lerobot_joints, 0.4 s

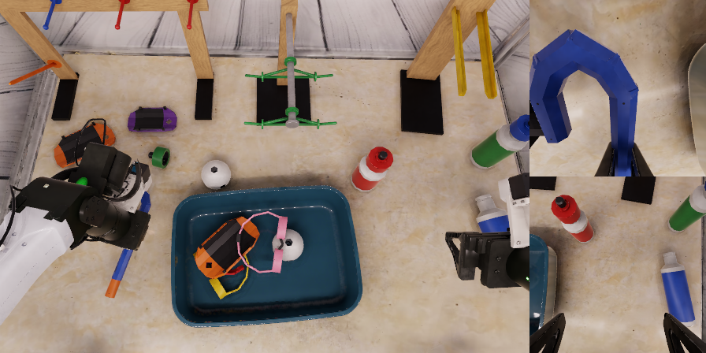R joints -12 61 64 -62 -9 -14, 255 -332 218, 53 6 -85, 7 -100 -2, 93. L joints -11 92 63 -58 1 4, 280 251 76, 5 -2 -100, -26 -97 1, 16. Camera 154 -4 754, 34 1 -94, 2 -100 0
{"right_j1.pos": -11.9, "right_j2.pos": 61.1, "right_j3.pos": 63.7, "right_j4.pos": -62.5, "right_j5.pos": -9.3, "right_j6.pos": -13.6, "right_grip.pos": 100, "left_j1.pos": -10.8, "left_j2.pos": 92.0, "left_j3.pos": 63.1, "left_j4.pos": -58.1, "left_j5.pos": 0.6, "left_j6.pos": 3.7, "left_grip.pos": 18}

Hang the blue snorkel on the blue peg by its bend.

{"right_j1.pos": -11.9, "right_j2.pos": 61.1, "right_j3.pos": 63.7, "right_j4.pos": -62.5, "right_j5.pos": -9.3, "right_j6.pos": -13.6, "right_grip.pos": 100, "left_j1.pos": -7.4, "left_j2.pos": 89.2, "left_j3.pos": 65.3, "left_j4.pos": -49.4, "left_j5.pos": -0.7, "left_j6.pos": 4.2, "left_grip.pos": 1}
